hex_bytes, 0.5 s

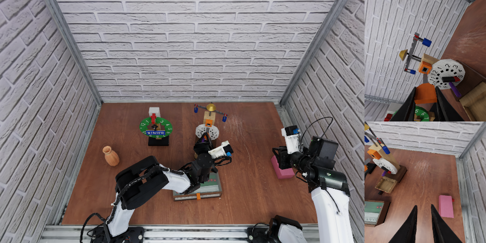R 374 656 376, -15 63 76, 98 0 20, 26. L 108 713 471, 18 2 98, 43 90 -10, 34. Camera 896, 0 79 62, 100 0 0

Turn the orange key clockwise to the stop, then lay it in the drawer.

800800800800800800BA37FC7FE80681B7EB2DBB13
